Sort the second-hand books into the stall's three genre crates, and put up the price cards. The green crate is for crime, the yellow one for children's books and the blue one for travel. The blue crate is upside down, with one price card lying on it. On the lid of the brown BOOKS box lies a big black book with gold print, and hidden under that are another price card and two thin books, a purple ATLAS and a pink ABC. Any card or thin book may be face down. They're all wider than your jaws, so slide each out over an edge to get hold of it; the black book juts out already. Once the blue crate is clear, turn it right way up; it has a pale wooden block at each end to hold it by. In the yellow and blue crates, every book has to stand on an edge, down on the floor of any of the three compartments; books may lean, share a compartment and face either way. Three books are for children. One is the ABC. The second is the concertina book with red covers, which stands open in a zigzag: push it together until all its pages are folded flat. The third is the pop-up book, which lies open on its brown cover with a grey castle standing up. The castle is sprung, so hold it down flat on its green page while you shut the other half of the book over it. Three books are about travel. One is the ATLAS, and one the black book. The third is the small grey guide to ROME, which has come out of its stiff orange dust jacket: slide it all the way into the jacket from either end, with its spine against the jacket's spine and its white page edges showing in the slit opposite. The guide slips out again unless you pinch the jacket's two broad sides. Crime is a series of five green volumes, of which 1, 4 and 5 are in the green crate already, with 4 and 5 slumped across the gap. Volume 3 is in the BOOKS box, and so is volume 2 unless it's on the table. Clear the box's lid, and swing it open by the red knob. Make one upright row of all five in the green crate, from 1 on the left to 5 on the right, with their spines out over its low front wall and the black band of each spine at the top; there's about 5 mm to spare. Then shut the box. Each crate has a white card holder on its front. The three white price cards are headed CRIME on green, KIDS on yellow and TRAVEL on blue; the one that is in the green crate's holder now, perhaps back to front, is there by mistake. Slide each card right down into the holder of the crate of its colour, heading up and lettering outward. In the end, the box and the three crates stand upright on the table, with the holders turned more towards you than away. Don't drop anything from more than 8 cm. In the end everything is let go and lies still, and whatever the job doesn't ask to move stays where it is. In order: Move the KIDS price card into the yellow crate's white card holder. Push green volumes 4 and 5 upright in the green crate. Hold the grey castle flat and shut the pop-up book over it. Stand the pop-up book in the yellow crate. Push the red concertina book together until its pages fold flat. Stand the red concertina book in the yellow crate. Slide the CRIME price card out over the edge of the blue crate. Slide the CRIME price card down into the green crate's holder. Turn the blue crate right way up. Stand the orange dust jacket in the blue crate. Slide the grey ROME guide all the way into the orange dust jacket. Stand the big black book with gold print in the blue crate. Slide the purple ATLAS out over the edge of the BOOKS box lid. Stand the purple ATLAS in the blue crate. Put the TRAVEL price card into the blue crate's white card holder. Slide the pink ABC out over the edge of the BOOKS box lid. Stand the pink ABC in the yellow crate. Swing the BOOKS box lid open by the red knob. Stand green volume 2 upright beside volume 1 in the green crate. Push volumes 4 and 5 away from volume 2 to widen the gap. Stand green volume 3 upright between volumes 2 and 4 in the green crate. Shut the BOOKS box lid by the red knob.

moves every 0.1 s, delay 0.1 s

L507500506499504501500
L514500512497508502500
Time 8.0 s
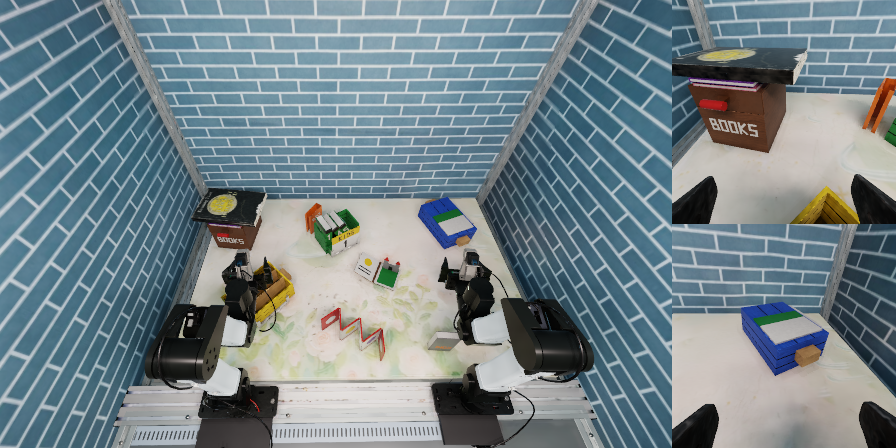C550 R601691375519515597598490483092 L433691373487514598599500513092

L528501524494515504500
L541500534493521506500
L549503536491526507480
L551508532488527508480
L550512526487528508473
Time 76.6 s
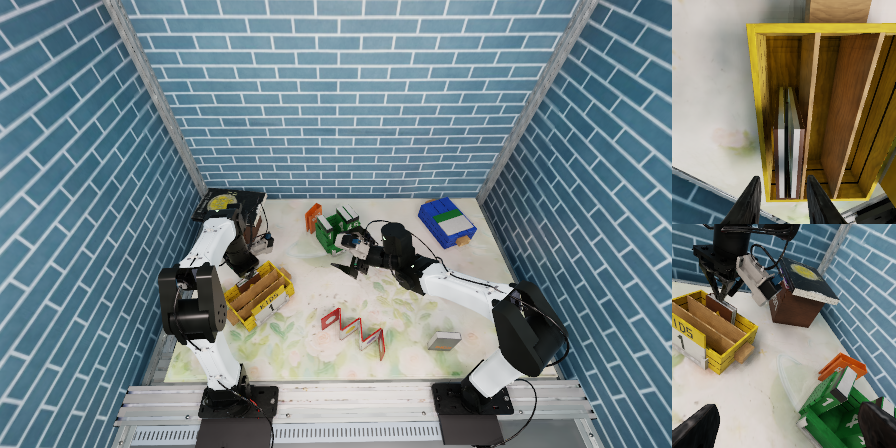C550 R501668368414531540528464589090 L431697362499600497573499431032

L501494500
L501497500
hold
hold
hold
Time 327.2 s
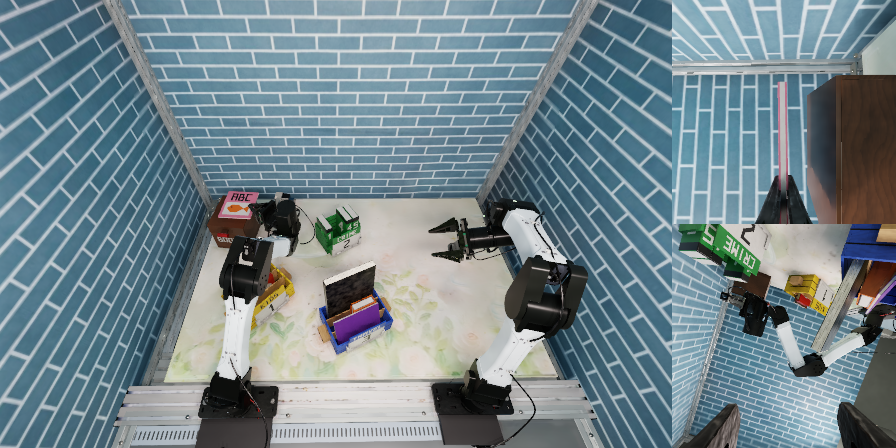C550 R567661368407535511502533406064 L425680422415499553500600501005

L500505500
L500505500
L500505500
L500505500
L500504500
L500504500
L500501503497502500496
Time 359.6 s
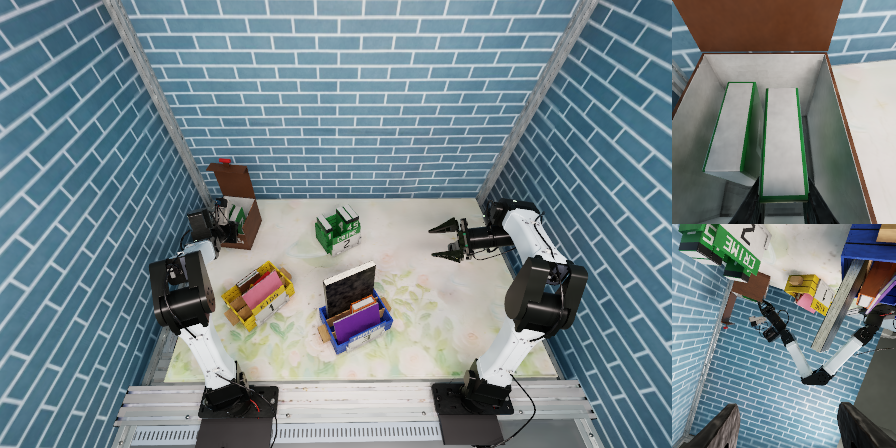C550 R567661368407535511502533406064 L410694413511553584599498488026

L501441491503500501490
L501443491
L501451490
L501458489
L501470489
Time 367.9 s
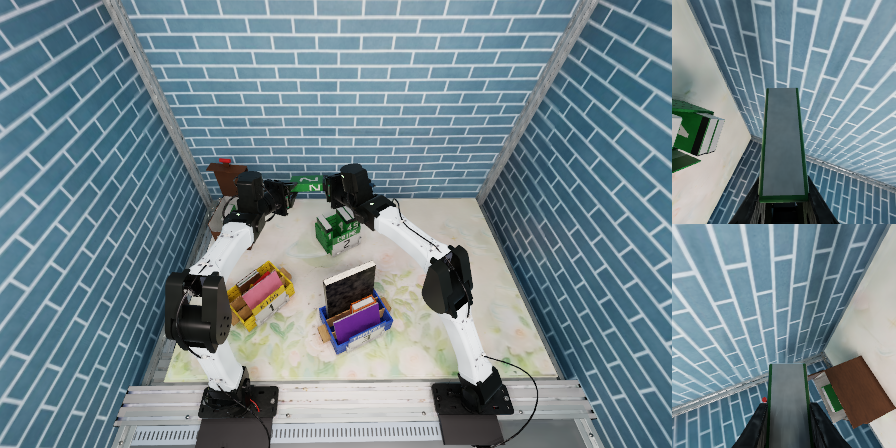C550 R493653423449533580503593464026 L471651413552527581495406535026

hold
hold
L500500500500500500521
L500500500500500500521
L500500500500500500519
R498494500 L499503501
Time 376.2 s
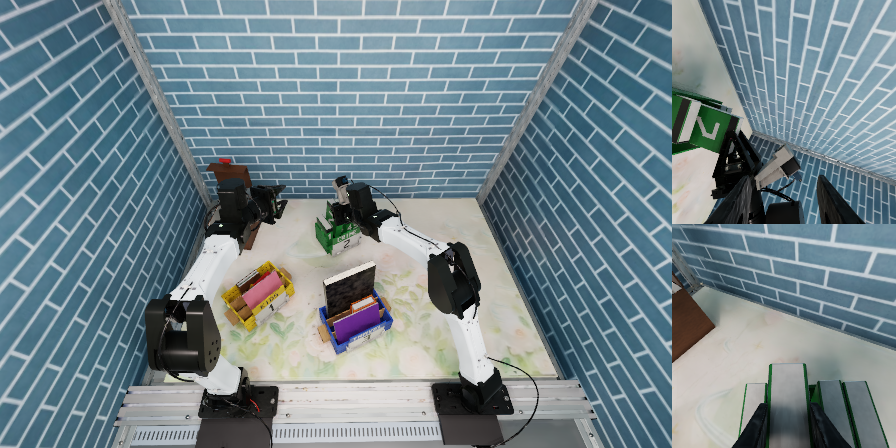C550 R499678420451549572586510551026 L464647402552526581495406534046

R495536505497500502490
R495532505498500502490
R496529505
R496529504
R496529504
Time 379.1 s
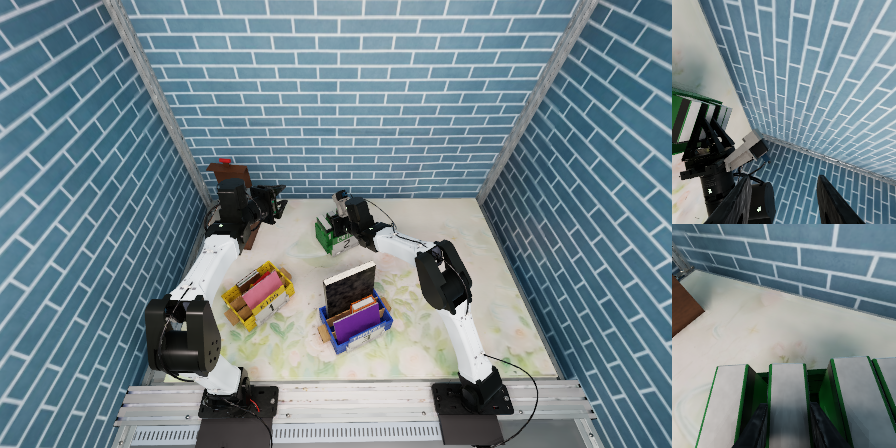C550 R499694421450550570585514551026 L464647402552526581495406534046

R499499500500500500507
R502503500
R502504499
R502504499
R507499492
R512495485
R518489476
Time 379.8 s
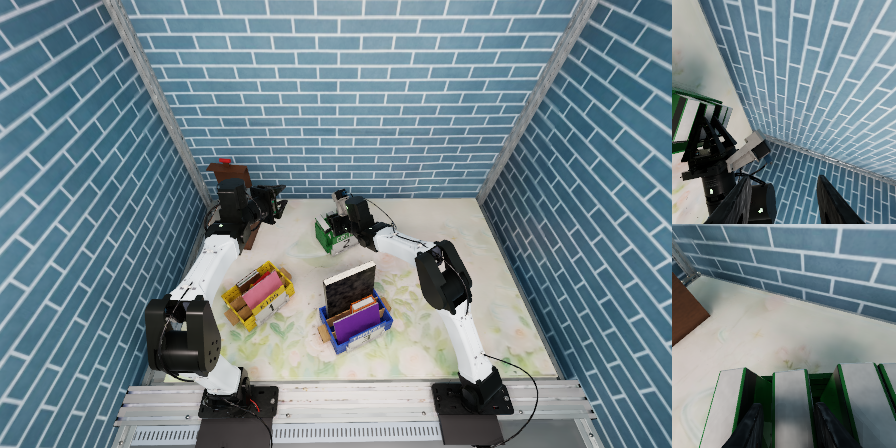C550 R498693420448549570584516552034 L464647402552526581495406534046

R522478470
R518465475
R514459482504501501500
R509469490503501501500
R507486492
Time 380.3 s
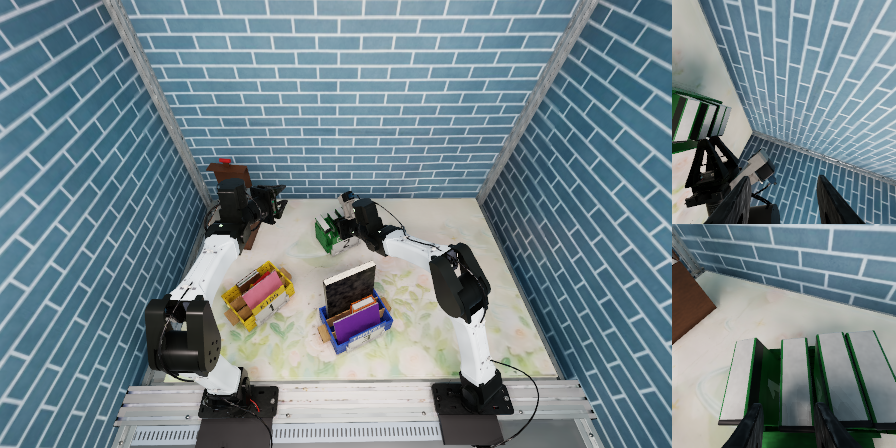C550 R503686413448550570584515551034 L464647402552526581495406534046

R507499493
R507503493
R506502494
R506501494
R505498495
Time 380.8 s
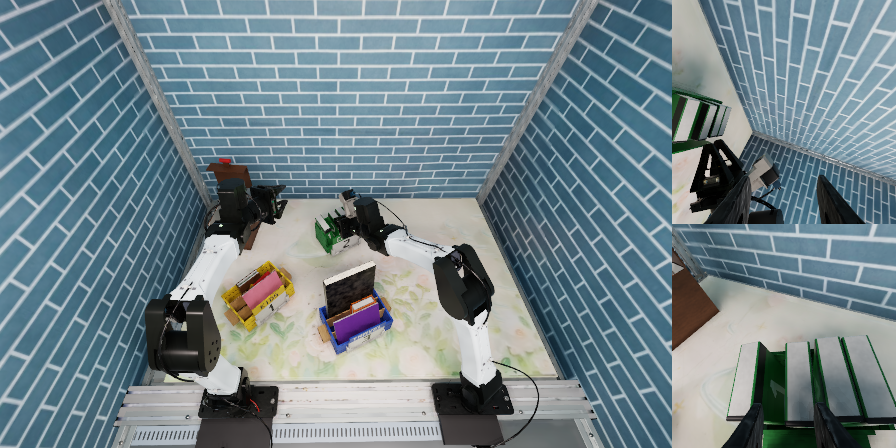C550 R504686412449550570585515551034 L464647402552527581495406534046

R503494497
R502492499
R500494500
hold
R500503500
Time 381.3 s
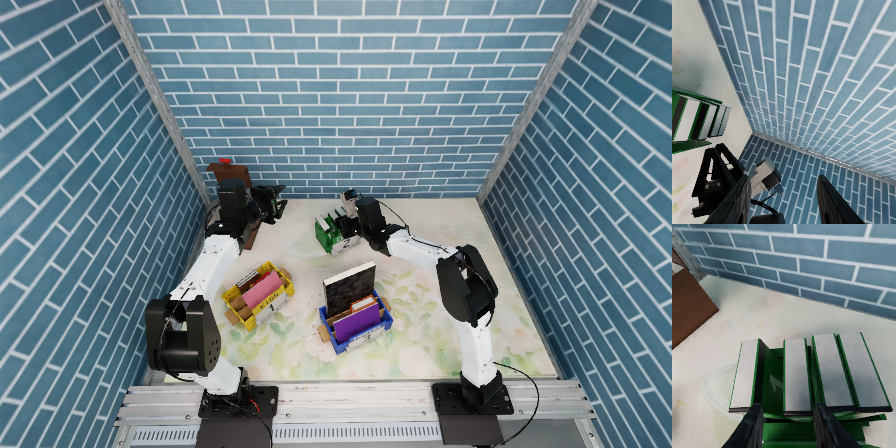C550 R505684411449550570585515551034 L464647402552527581495406534046

R500503500
R500503500
R500502501
R500502501
R500502501
R500502501
R500502501
R500502501
R497505498499499498511
R494507495499499495511
R492511492498500493522
R491513491497500491516
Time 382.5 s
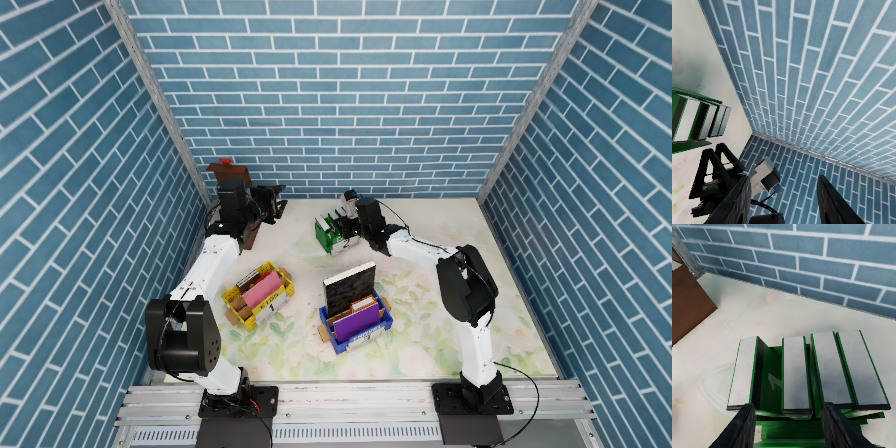C550 R506685411451551570585513550048 L464647402552527581495406534046

R491510492498500493508
R489509492498499493516
R491509495498500494516
R491509495498500493508
R491509497498500495500
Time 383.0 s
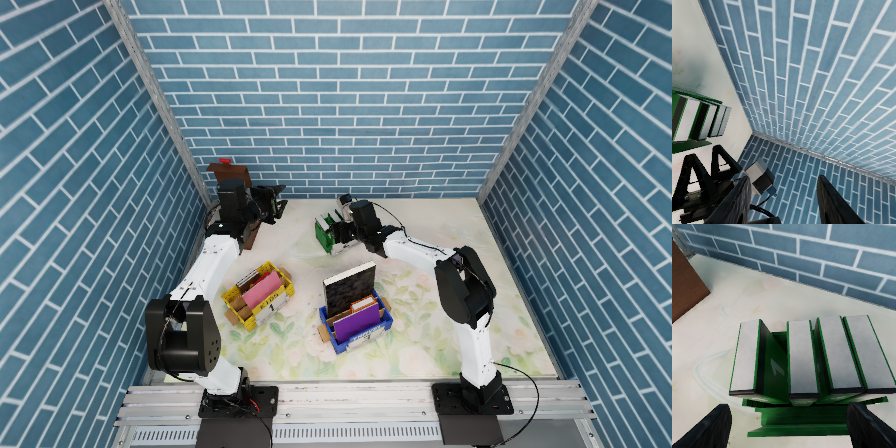C550 R504687408455556569586508550075 L464647402552527581495406534046

R491512496498500494511
R491515495497500494511
R491515495497500494506
R492513496498499495500
R493510498499499497500
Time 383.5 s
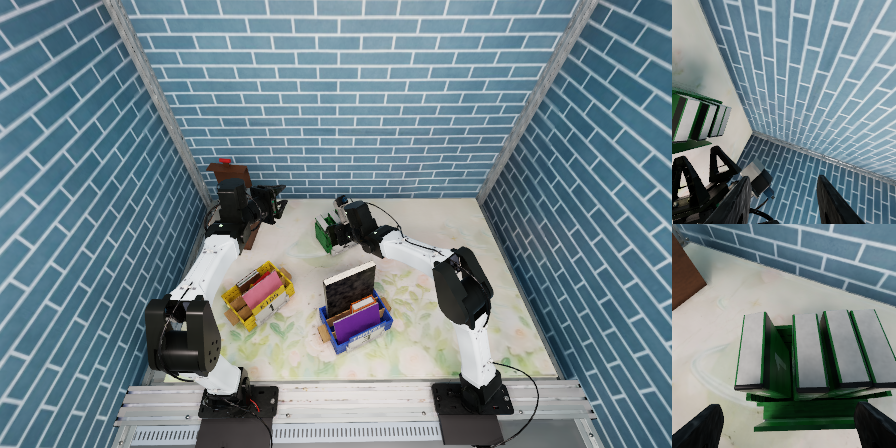C550 R503688406458560569587504549085 L464647402552527581495406534046

R494508500
R494508500
R494508500
R494508500
R494507500
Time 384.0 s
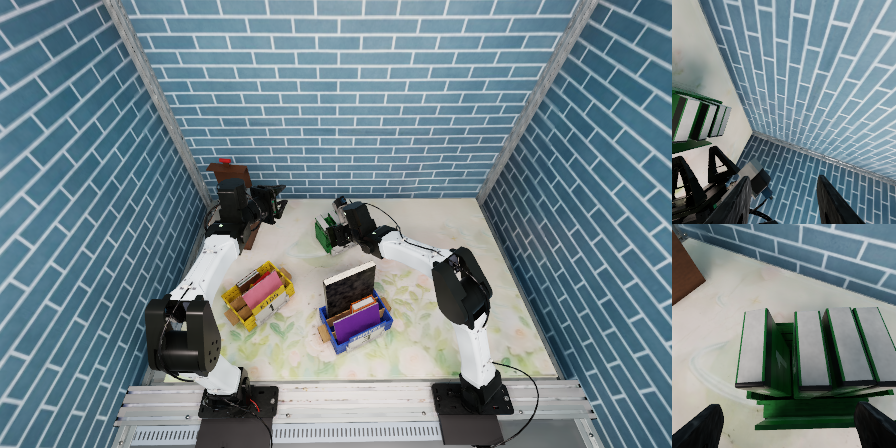C550 R503689406459560568587503550085 L464647402552527581495406534046

R496504500
R498500500
R500498501
hold
hold
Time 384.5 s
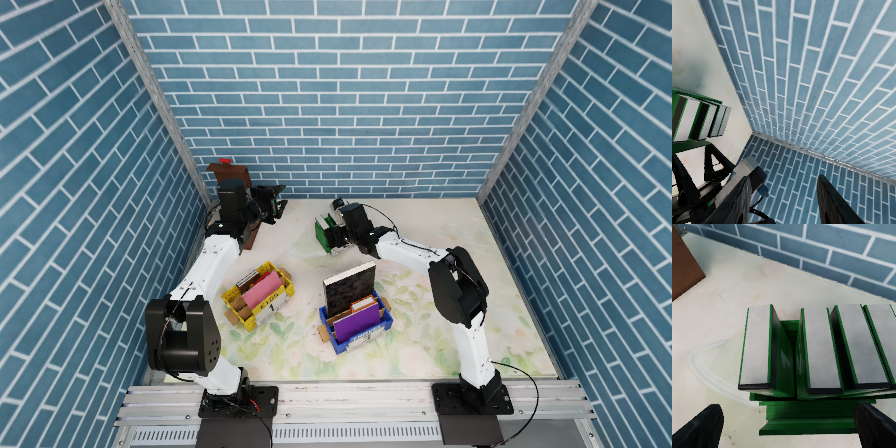C550 R501690406459561568586502550085 L464647402552527581495406534046

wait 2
R499503503
R496505505
R495508508
R496510509
R496510509
R497508509
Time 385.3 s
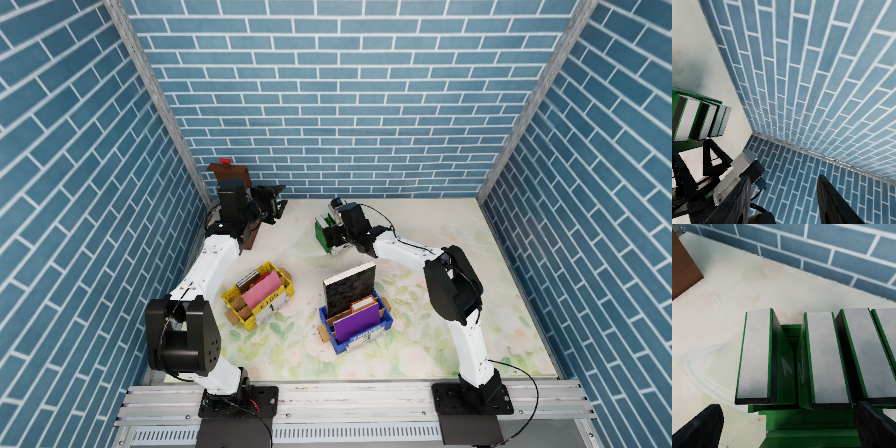C550 R500693408459561568586502550085 L464647402552527581495406534046

R499504507
R498503505
R496503504
R495504505
R495506505
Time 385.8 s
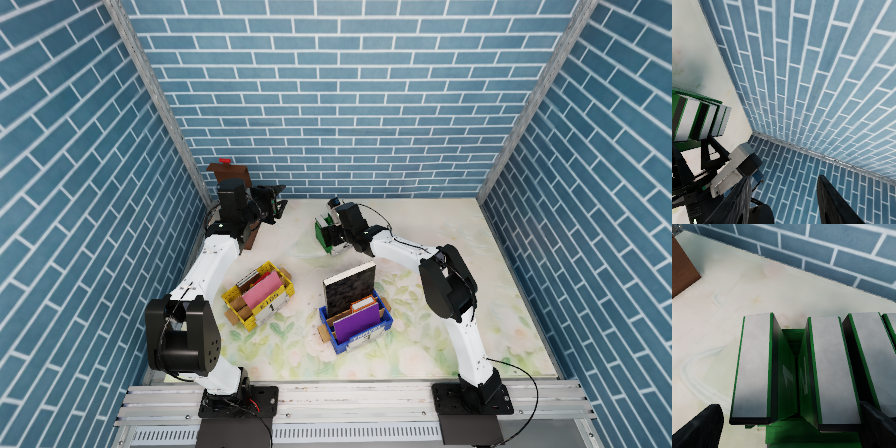C550 R498694410459561568586502550085 L464647402552527581495406534046

R495507505
R496506503
R497504502
R498503500
R498502500499500500460
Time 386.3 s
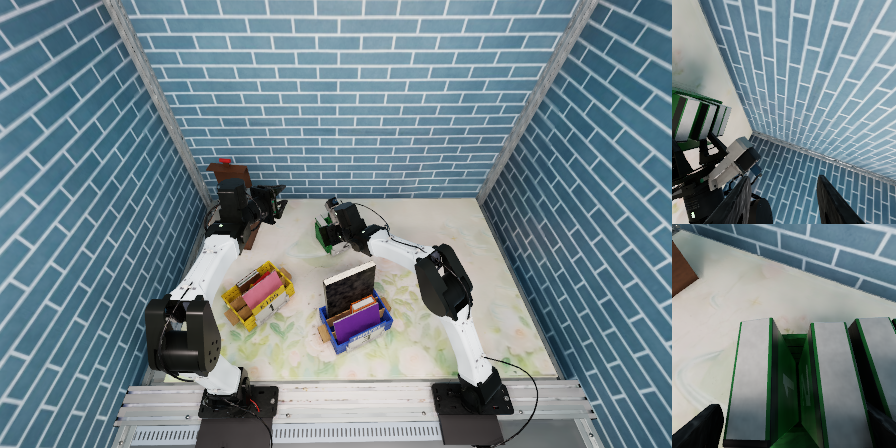C550 R497696411459561568586502550085 L464647402552527581495406534046

R498502499499500500460
R498503499499499500460
R499504499499499500460
R499503499499499500460
R499503499499499500460
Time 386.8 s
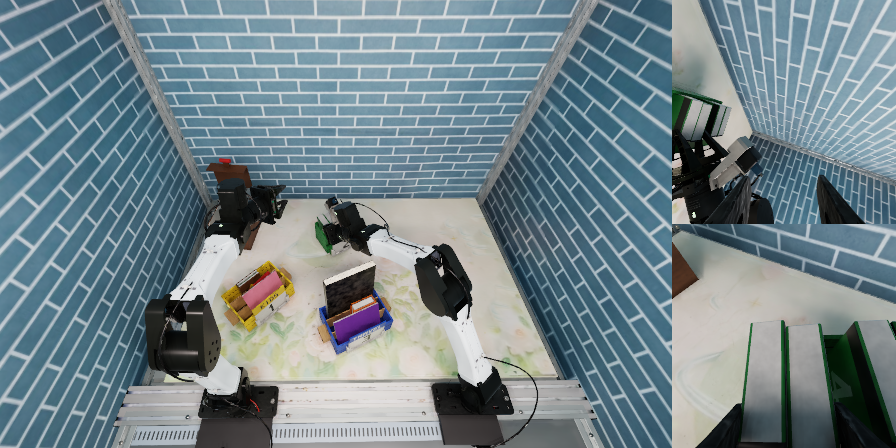C550 R497695412459561568587502550054 L464647402552527581495406534046

R499503499
R499503499
R500503499
R500503499
R500503499
R500503499
R500503499
R500503499
R500503499
R500503499
R500503499
R500503499
R500503499
R500499499
R500495499
R499493498
R498492498
R498492498
R498492498
R498492498
R498492498
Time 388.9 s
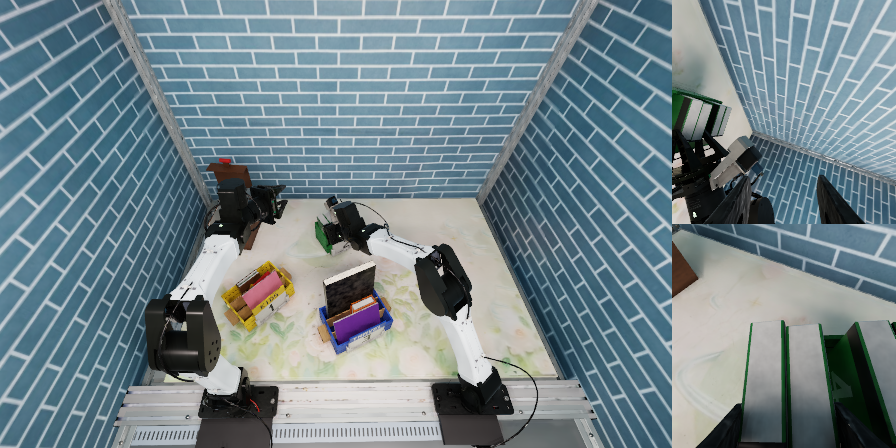C550 R497695412459561568586502550054 L464647402552527581495406534046

R498493498
R498493498
R499493498
R499493499
R499493499
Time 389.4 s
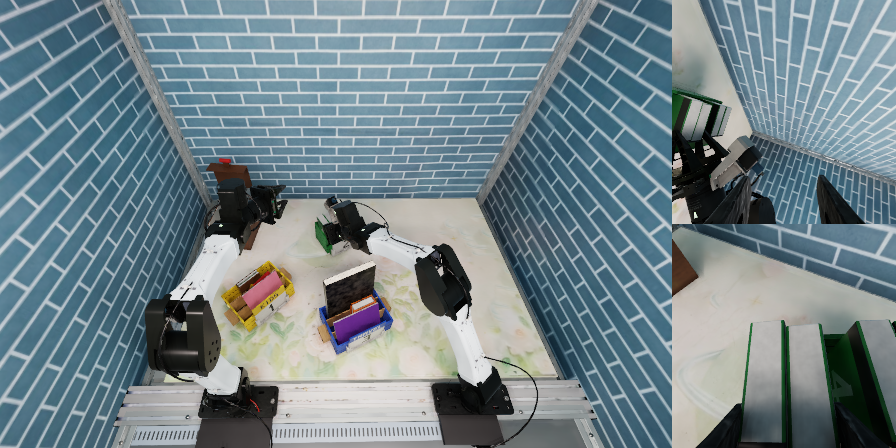C550 R497695411460562567586501550054 L464647402552527581495406534046

R499493499
R499494499
R499494499
R499494499
R499494499
R499494499
R499494500
R499494500
R499494500
R499494500
R499494500
R499495500
R499495500
R499495500
R500495500
R500495500
R500495500
R500495501
R500495502
R501495503
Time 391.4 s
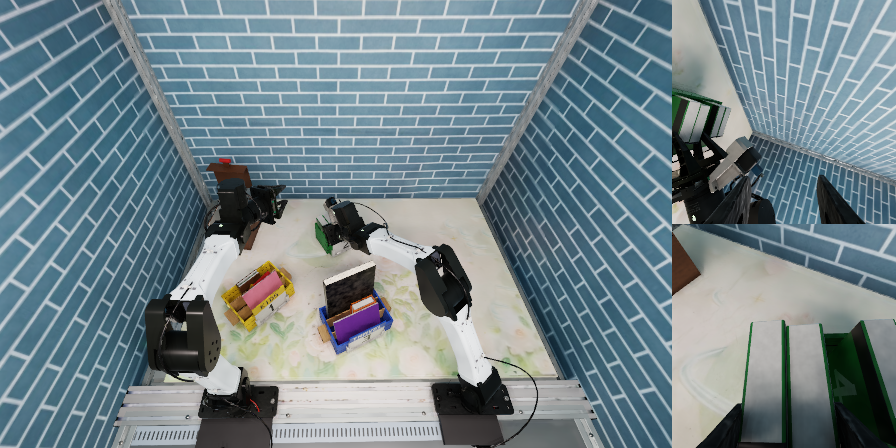C550 R496695410460563566586502551054 L464647402552527581495406534046

R501495503
R501496503
R501493503
R501490503
R501488503
R501485503
R501486504
R501486505503502501490
R500487506503502501490
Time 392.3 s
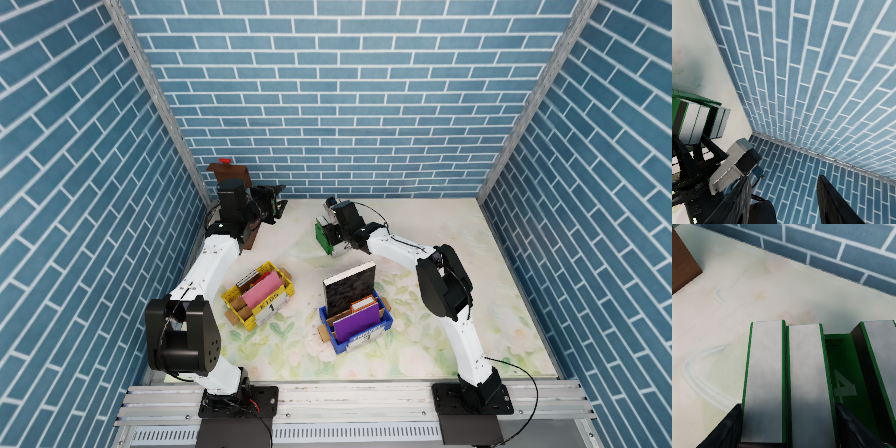C550 R496695410459564565586502551054 L464647402552527581495406534046

R500487506503502501490
R500486506503501501490
R500487506503501501490
R499487506503501501490
R499489506504501502490
R499490506504501502490
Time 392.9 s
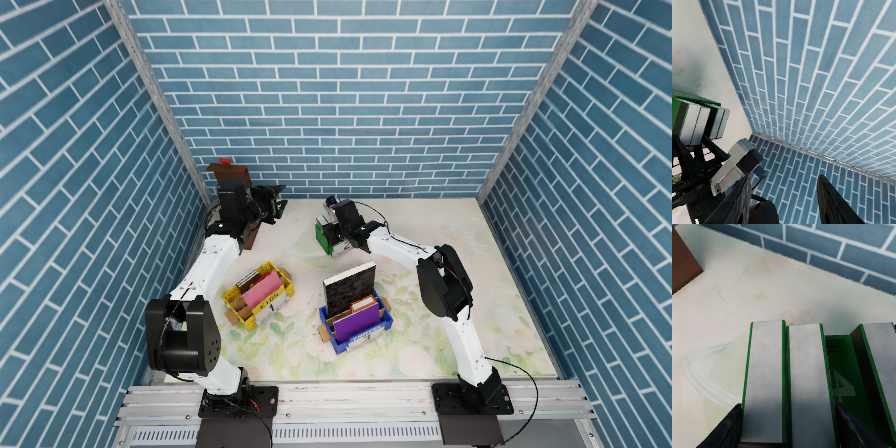C550 R496694409460565565586502551054 L464647402552527581495406534046

R500492506504501502490
R500494506504501501490
R500495506503501501490
R500495506503501501490
R500495506503501501490
R500496505503501501490
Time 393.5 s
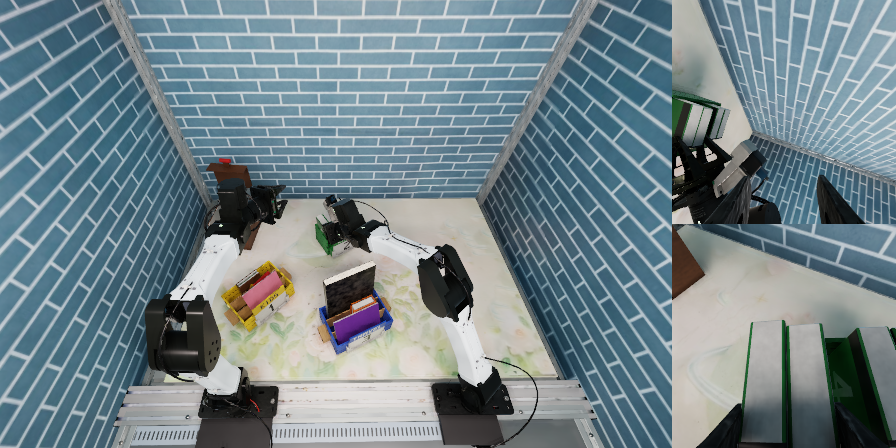C550 R496693410459564565586502551054 L464647402552527581495406534046

R500497504
R500498503
hold
hold
hold
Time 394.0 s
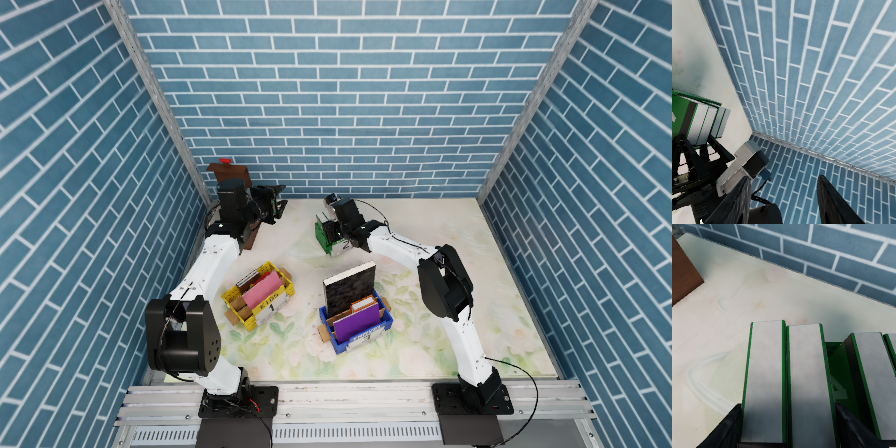C550 R496691411460562567586502550054 L464647402552527581495406534046

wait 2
R500501500499500501490
R501501501499500502490
R500502500498500503490
R499501499498499503490
R498501499497499504490
R499502499497499504490
R499502499497499505490
R499502499497499505490
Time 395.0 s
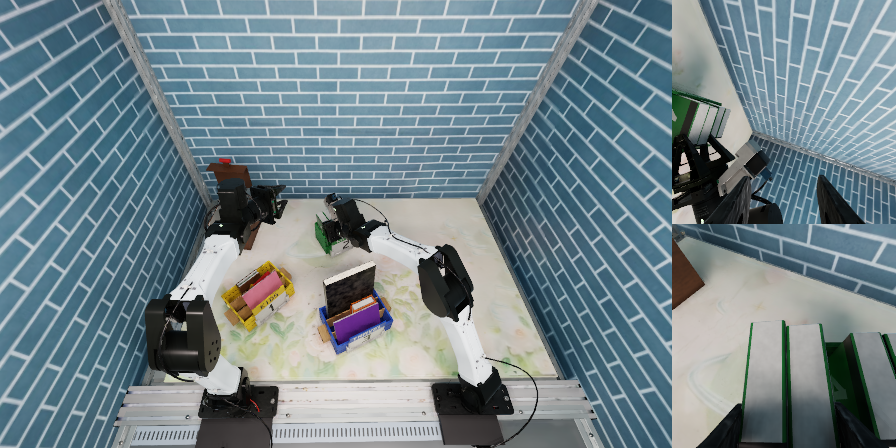C550 R496691411459562567587503550054 L464647402552527581495406534046

R498502498497499505490
R498503498497499504490
R498503497497498504490
R498503497497498503490
R498506497497498503490
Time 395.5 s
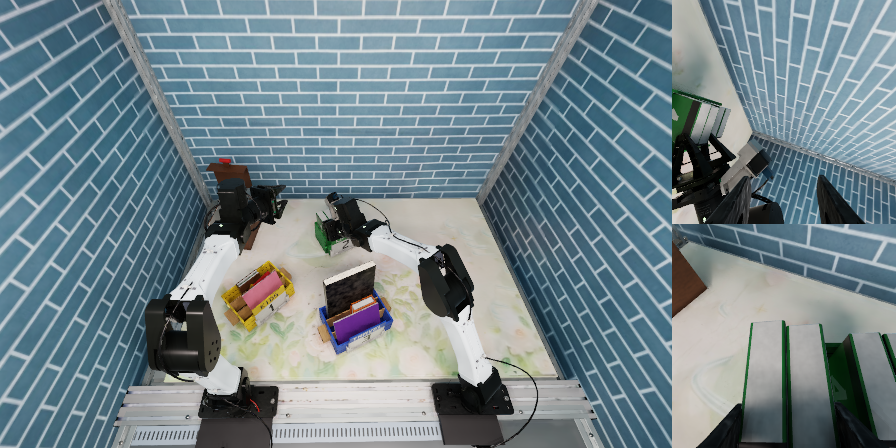C550 R496691411458561567587506549054 L464647402552527581495406534046

R498509497498498502490
R499512496
R499516496
R499517496
R500518496
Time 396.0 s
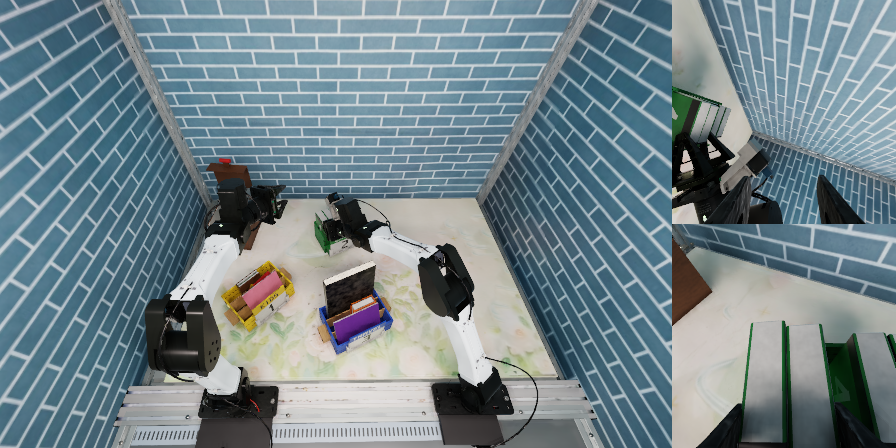C550 R496691412455559567586509550054 L464647402552527581495406534046

R501517496497499499490
R501517496497499499490
R501517495496499498490
R501517495496499498490
R501517495496499498490
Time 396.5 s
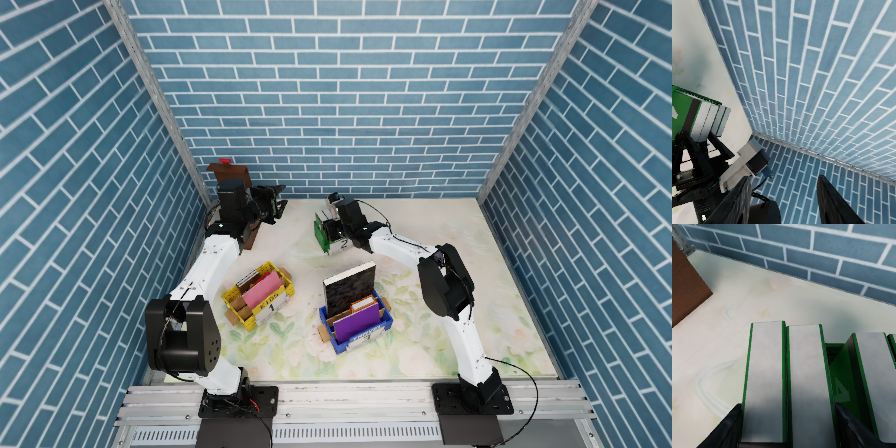C550 R495691412454558567586509550054 L464647402552527581495406534046

R501517495496499498490
R501517495496499498490
R501516495496499498490
R501515495496499498490
R501514495496500497490
R501513496497500497490
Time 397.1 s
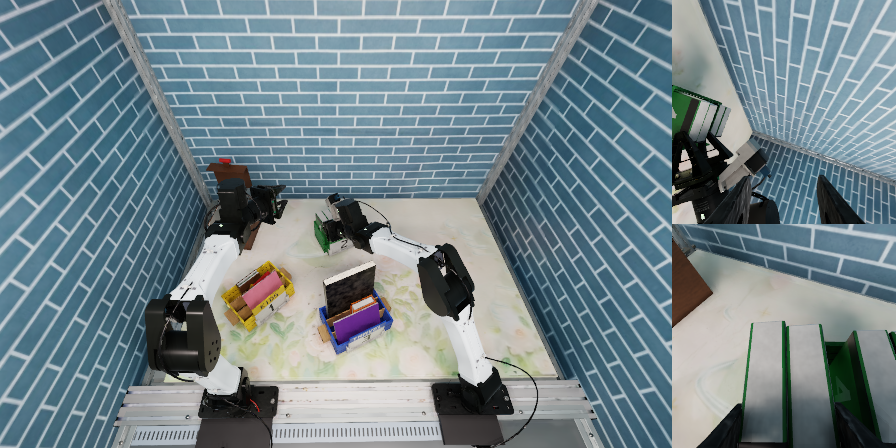C550 R496692412454558567586510550054 L464647402552527581495406534046

R502512497497500497490
R503512498497501497490
R503511498497500498490
R502510498498500498490
R502509499
R501509499
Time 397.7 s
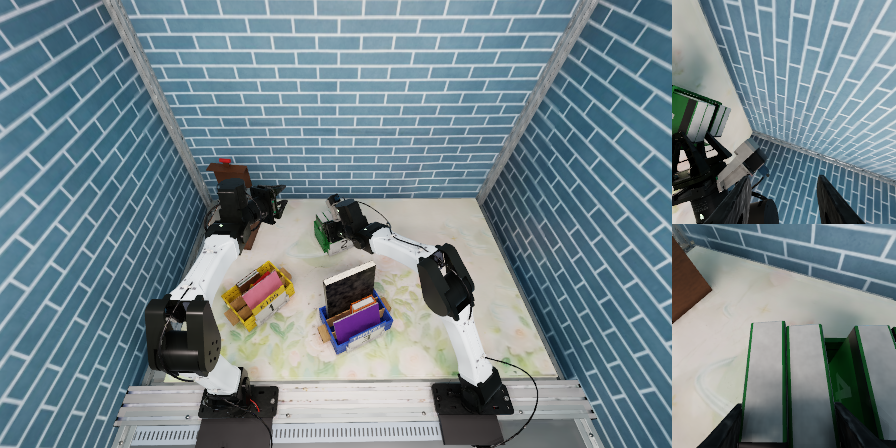C550 R496693411454559566586510550053 L464647402552527581495406534046

R502508499
R502507499
R502504499
R502502499
R502502499
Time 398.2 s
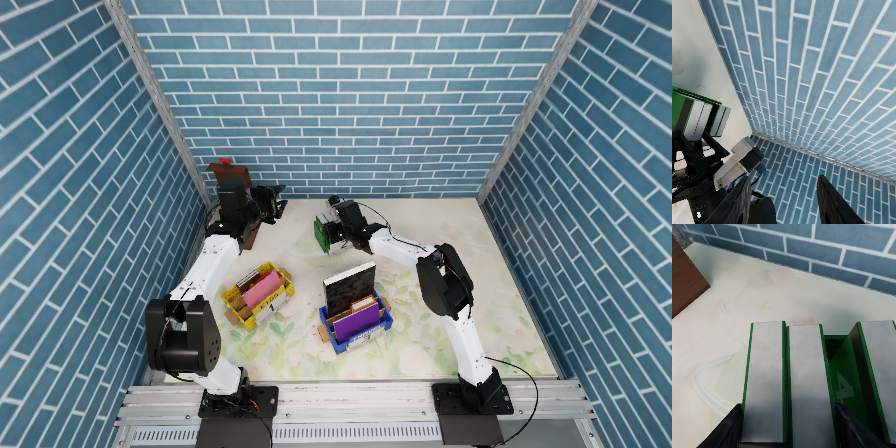C550 R496694411454560566586510550053 L464647402552527581495406534046

R501502499
R501502499
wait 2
R501501500499501499514
R501501499499501499509
R501501500499501499507
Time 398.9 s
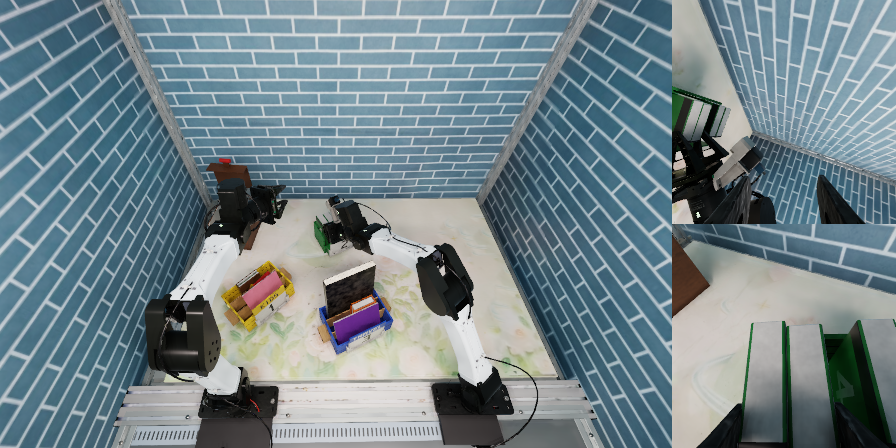C550 R496695411455560565586510550059 L464647402552527581495406534046

hold
hold
hold
R500498501
R503493496
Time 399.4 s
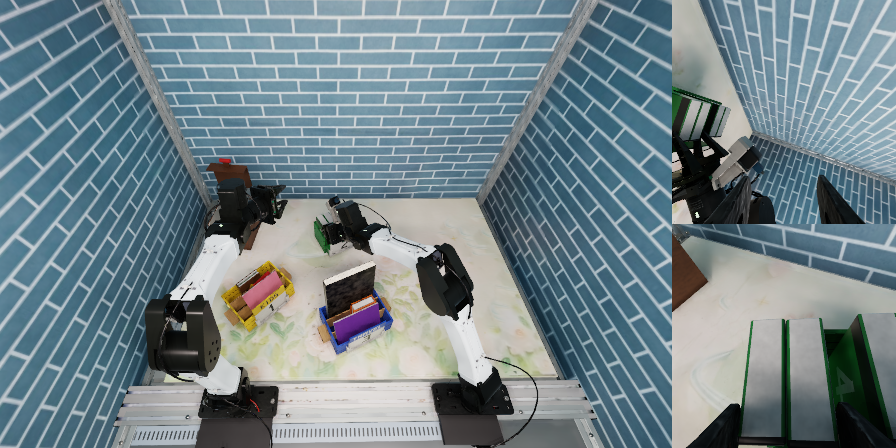C550 R496695411455562565586510550062 L464647402552527581495406534046

R506489491
R511482482
R516474474
R515466474
R511464478503499502500
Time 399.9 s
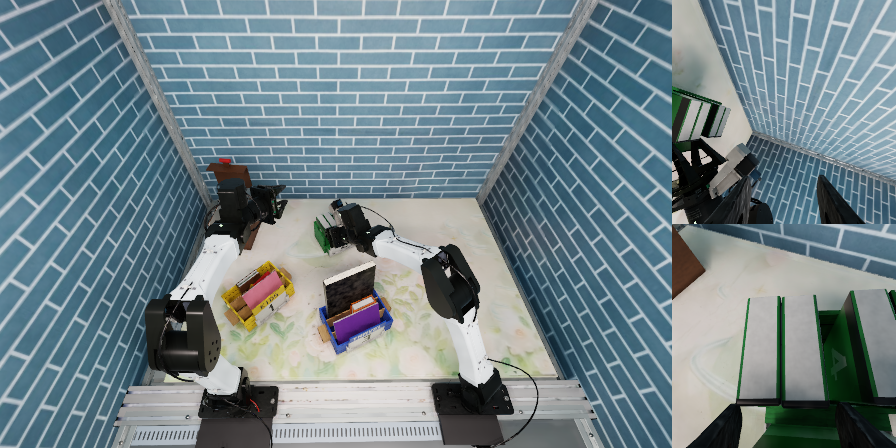C550 R500695406456564563586509550062 L464647402552527581495406534046

R505475486503499502500
R503488489
R501498492
R501498492
R500496493
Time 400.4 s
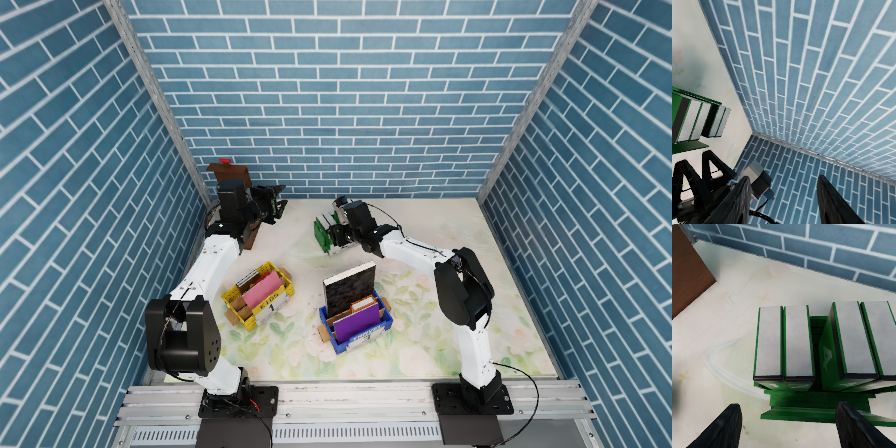C550 R502688403455562565586510550061 L464647402552527581495406534046

R500496493
R500494495
R499490497
R499490499
R500495500
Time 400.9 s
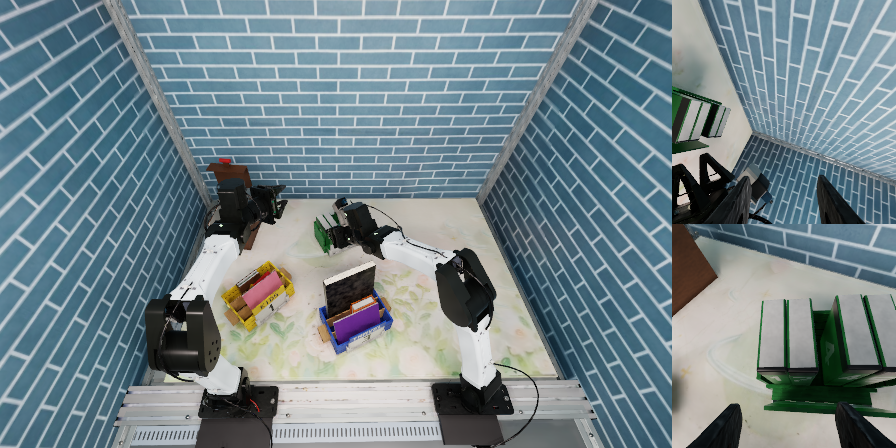C550 R502688402455562564586510550061 L464647402552527581495406534046

hold
R500503501
R500503501
R499502501
R499502501
R500502501
R500502501
R500503501
R500502501
R500502501
R508505507501501499500
R516507513503503499500
R525510520505504498500
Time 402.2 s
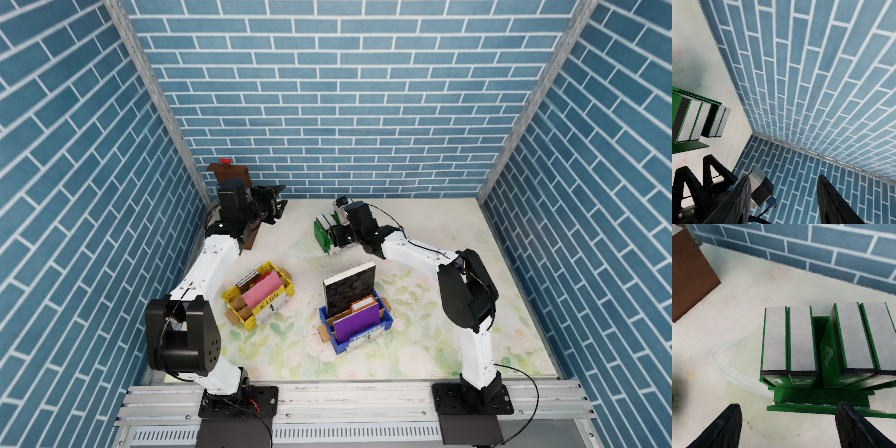C550 R502686402454560565586510551061 L464647402552527581495406534046

R533513525506505497500
R537512529508505497500
R536510529509505497500
R524509521507503497500
R512510518505502497500
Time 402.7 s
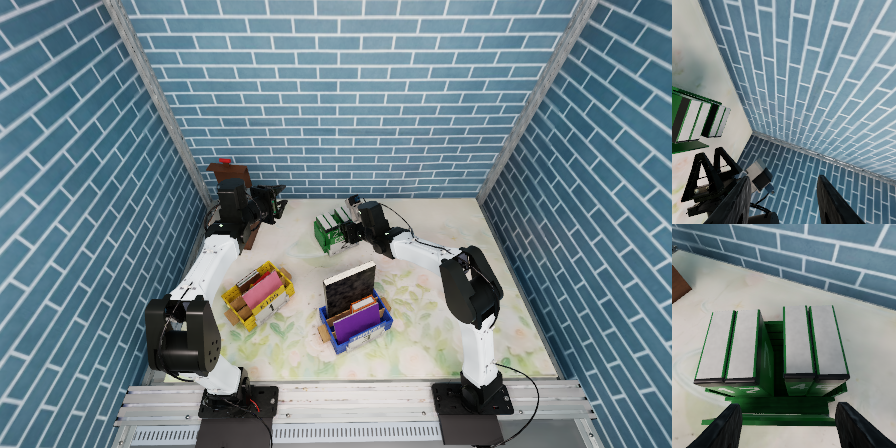C550 R513689410459556572588505546061 L464647402552527581495406534046

R504513517503501498500
R500518519
R497517519
R498508517
R499504516
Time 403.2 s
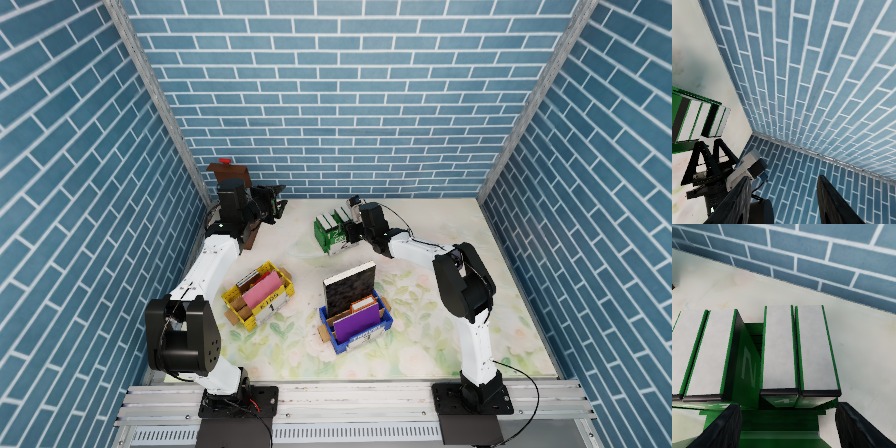C550 R514694414460555573589503546061 L464647402552527581495406534046

R499503516
R499504517
R500506514
R500509513
R499510513
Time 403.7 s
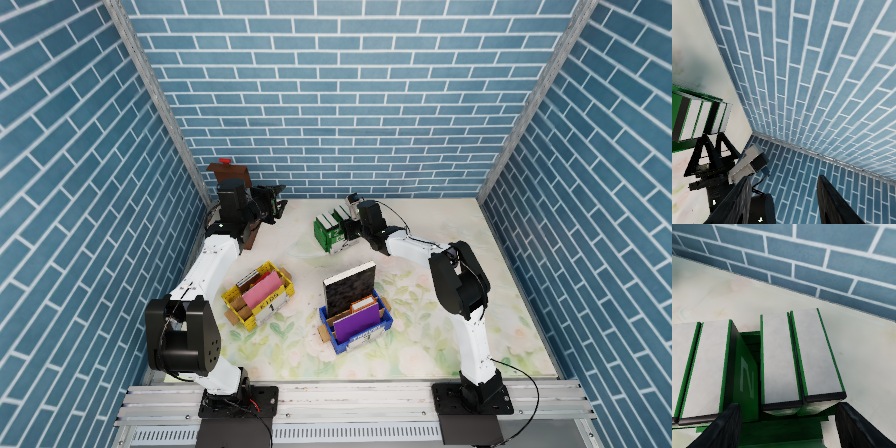C550 R513694418461554575589502545061 L464647402552527581495406534046

R497511514
R498511511
R499510508
R500509506
R500507506500499499460
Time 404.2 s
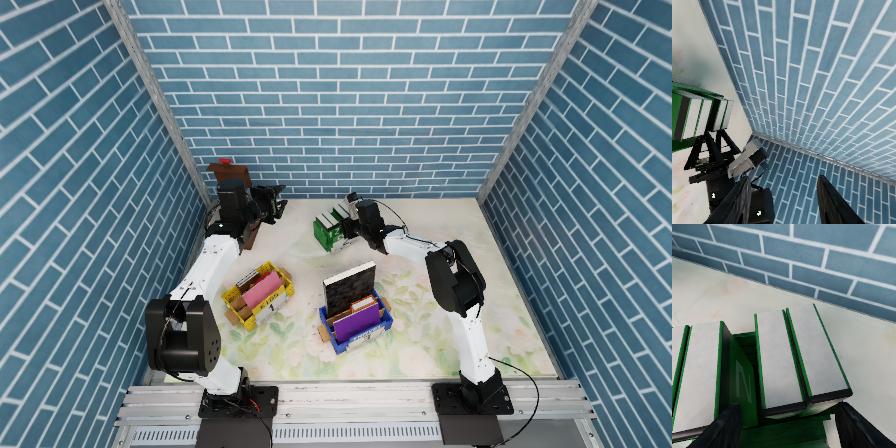C550 R512695420462554575590501544061 L464647402552527581495406534046

R500505506500499500460
R499505505500499500460
R500505505500500500474
R501504504500500500475
R501504504500500500475
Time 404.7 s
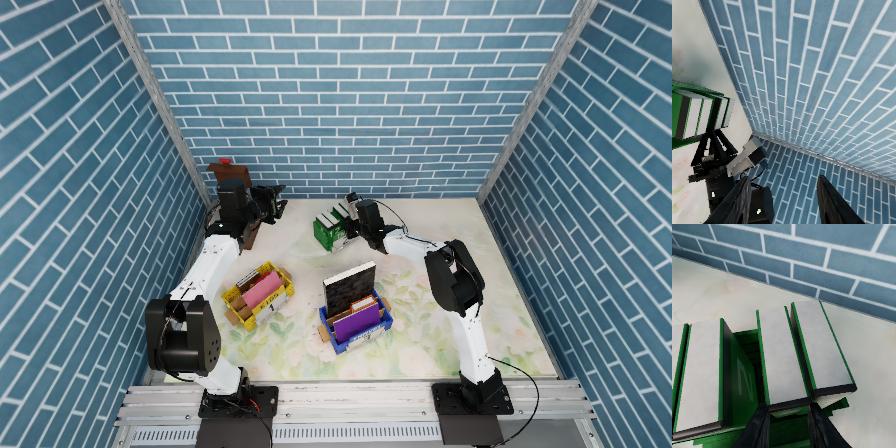C550 R512696420461554575589501545026 L464647402552527581495406534046

R501504503
R501504502
R501504502
R501504501
R501504501
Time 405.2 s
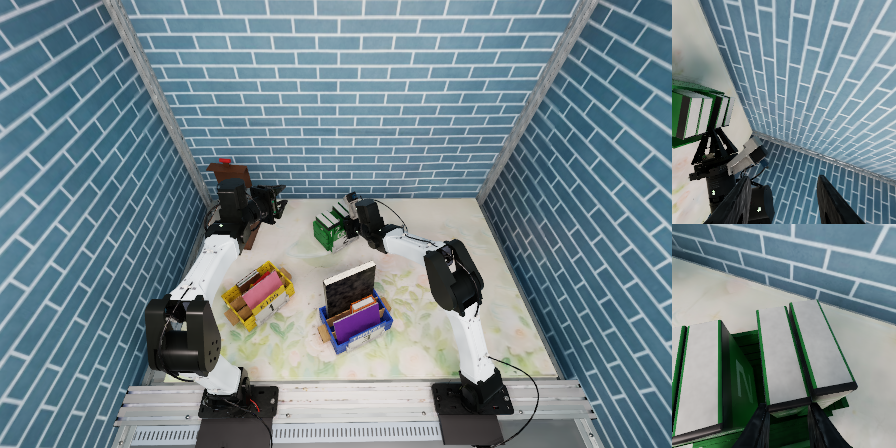C550 R511696421461553575589502545026 L464647402552527581495406534046

R501504500
R501504500
R501504500
R501504500
R501504500
R501504499
R501504499
R501504499
R501504499499500499514
R501504499499500499506
R501504499499500499505
R501502498
R501502497
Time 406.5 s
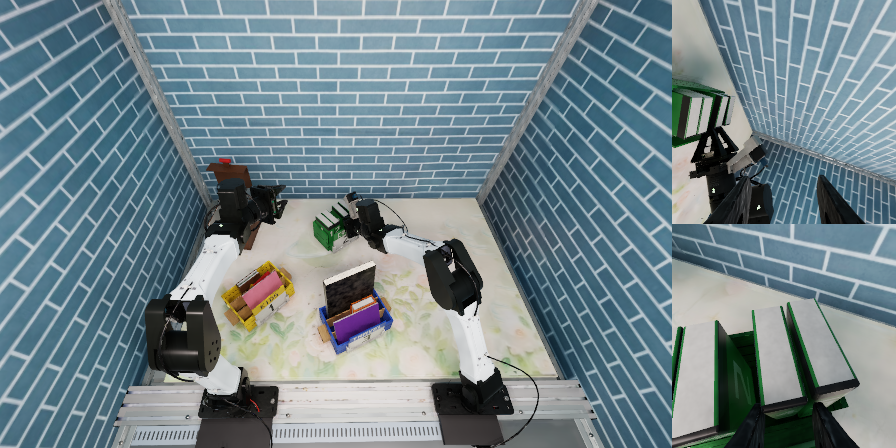C550 R512696422461553575589501545032 L464647402552527581495406534046

R501502498
R501502498
R502499493
R504496488
R507493485
R509490482
R509489484498497499507
R508488489499495499507
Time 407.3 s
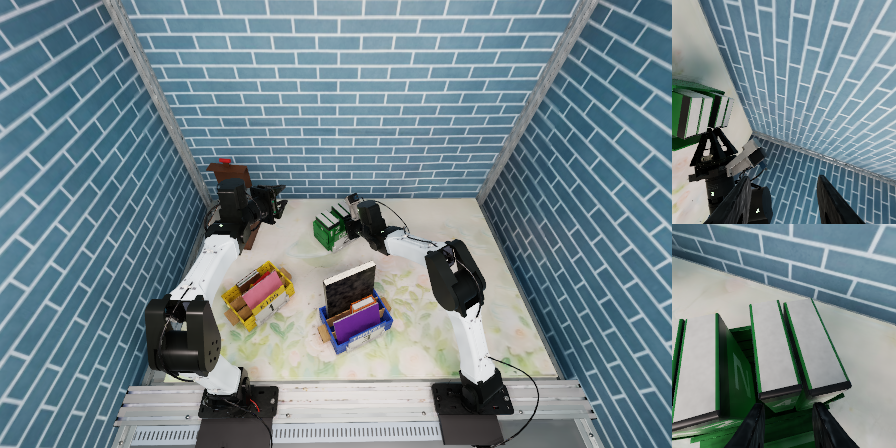C550 R513696420461553575589501546033 L464647402552527581495406534046

R508487492499493499511
R510485495499493499508
R510484495499493499511
R510482495499492499508
R508481495500492499510
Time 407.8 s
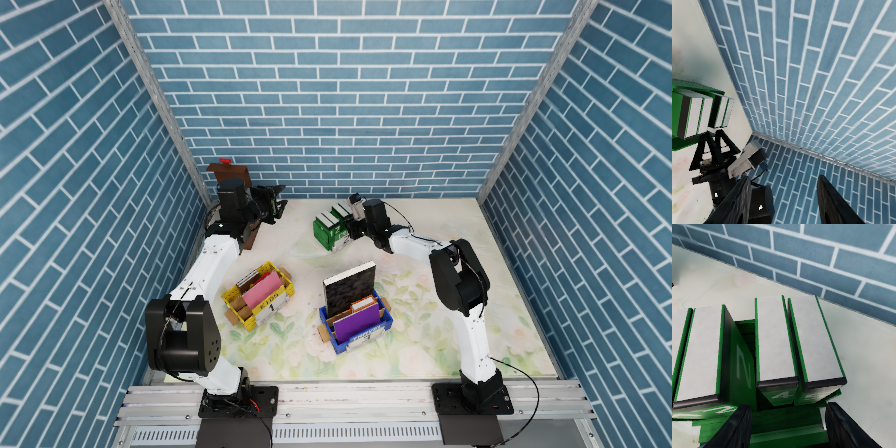C550 R514696419455554571585501553050 L464647402552527581495406534046

R508480496500493500507
R507479496500494500508
R506478496501494499505
R504478496501495499500
R502478495502497500500
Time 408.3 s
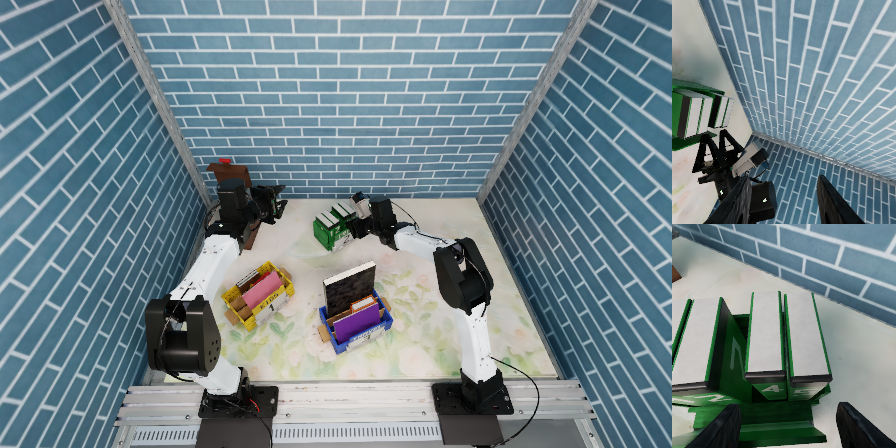C550 R516696420450555567581502559063 L464647402552527581495406534046

R502478496
R501479496
R501478496
R501479496
R500480498503499501500
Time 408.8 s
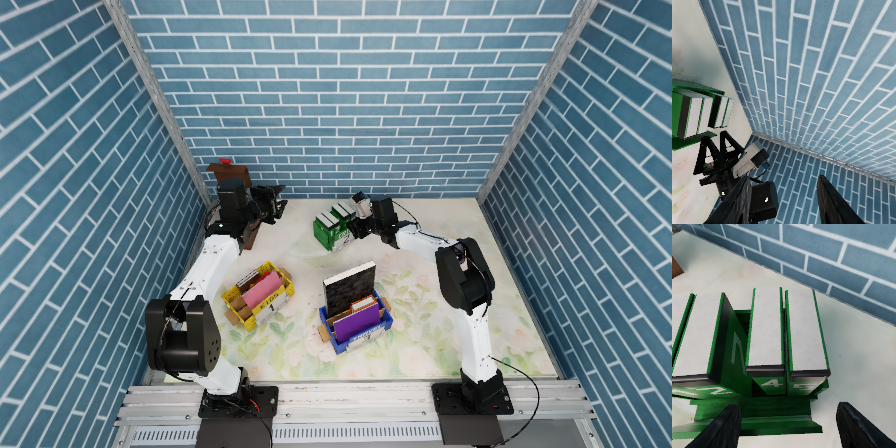C550 R517695419450557565580501560063 L464647402552527581495406534046

R498483500503499502500
R498491501
R498498501
R499500502
R499500502
